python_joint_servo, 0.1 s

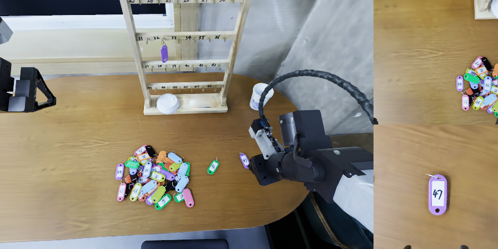R joints 3 66 35 -36 -5 -12, 246 -199 70, 39 11 -91, 28 -96 0, 38. L joints 13 76 98 -85 6 12, 269 273 310, 46 0 -89, 0 -100 0, 93. Camera 55 3 548, 56 -2 -83, -2 -100 1
right.servo_j([0.057, 1.144, 0.613, -0.634, -0.087, -0.209])
right.gripper.move(0.038)
left.servo_j([0.229, 1.332, 1.713, -1.484, 0.113, 0.203])
left.gripper.move(0.093)

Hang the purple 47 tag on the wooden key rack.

right.servo_j([0.060, 1.153, 0.607, -0.613, -0.084, -0.200])
